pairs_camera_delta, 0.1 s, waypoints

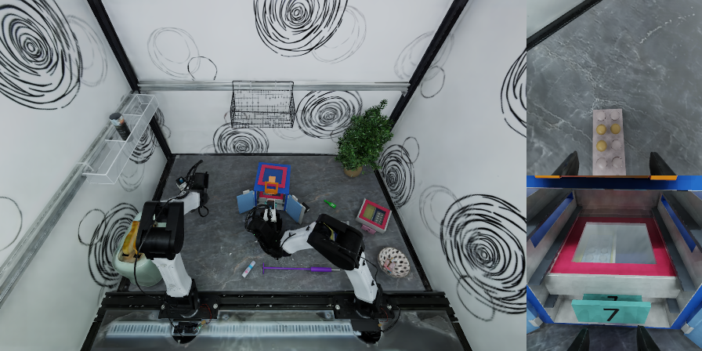R 31 154 954, 7 -53 85, 100 7 -4, 37. L -336 113 992, -49 17 85, 65 -58 49, 52. Camera 888, 1 -64 -77

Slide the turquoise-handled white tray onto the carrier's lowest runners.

R: position x=+0 y=-16 z=+18 rotation rx=-0.9 ry=+0.2 rz=-0.7 grip=-1 | L: position x=+0 y=+1 z=+0 rotation rx=+0.6 ry=+0.2 rz=-0.3 grip=+1
